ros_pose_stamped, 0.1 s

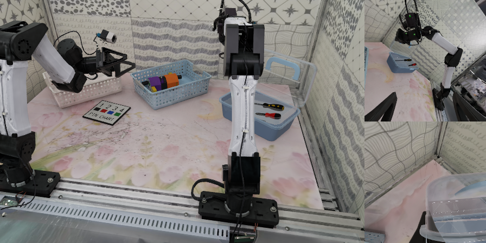R 570 -328 180, 54 -49 -68, -66 -75 1, 2. L 359 85 241, 9 -99 13, -74 2 67, 85. Camera -486 -237 638, 80 13 -59, 16 -99 0
right_pose: {position: {x: 0.5703, y: -0.3276, z: 0.1797}, orientation: {x: 0.857, y: -0.325, z: 0.372, w: 0.145}}
right_gripper: {position: 0.0019}
left_pose: {position: {x: 0.3591, y: 0.0849, z: 0.2407}, orientation: {x: 0.617, y: -0.237, z: 0.334, w: 0.672}}
left_gripper: {position: 0.0854}

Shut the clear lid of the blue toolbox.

right_pose: {position: {x: 0.5548, y: -0.3174, z: 0.1833}, orientation: {x: 0.827, y: -0.312, z: 0.436, w: 0.167}}
right_gripper: {position: 0.0000}
left_pose: {position: {x: 0.3593, y: 0.0849, z: 0.2405}, orientation: {x: 0.617, y: -0.236, z: 0.333, w: 0.673}}
left_gripper: {position: 0.0856}
